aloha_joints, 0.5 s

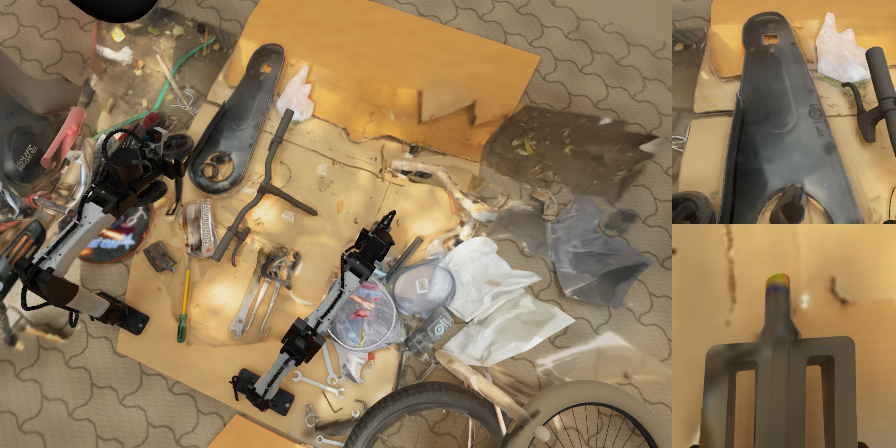R joints -12 144 127 -37 -5 -7, 618 -391 61, 59 -3 -80, -5 -100 0, 61. L joints -2 105 92 -14 0 0, 556 258 267, 89 -3 -45, -3 -100 0, 81. Camera 374 -357 1244, 18 9 -98, 45 -90 0
[-0.037, 1.830, 1.606, -0.239, -0.002, -0.006, 0.86, -0.202, 2.514, 2.220, -0.645, -0.092, -0.123, 0.65]

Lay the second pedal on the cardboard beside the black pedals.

[-0.037, 1.830, 1.606, -0.239, -0.002, -0.006, 0.87, -0.144, 2.282, 2.208, -0.825, -0.069, -0.076, 0.22]
